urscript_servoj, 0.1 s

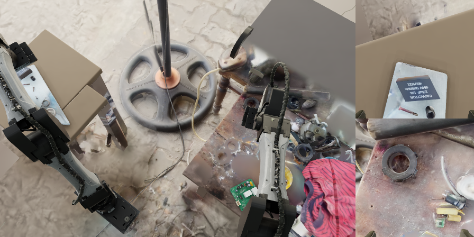R joints 23 130 112 -46 1 1, 505 -16 96, 41 15 -90, 37 -93 1, 76. L joints 71 114 120 -75 -1 -2, 145 658 231, 10 34 -93, 96 -29 0, 93. Camera 60 -12 1067, 28 21 -94, 60 -80 0
servoj([0.4050, 2.2675, 1.9525, -0.8004, 0.0212, 0.0221]) # right
rq_move(48) # right
servoj([1.2377, 1.9917, 2.0918, -1.3067, -0.0193, -0.0320]) # left
rq_move(0) # left

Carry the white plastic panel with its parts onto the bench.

servoj([0.3535, 1.9070, 1.6395, -0.8013, 0.0337, 0.0539]) # right
rq_move(46) # right
servoj([1.2435, 1.9914, 1.9826, -1.2016, -0.0039, -0.0077]) # left
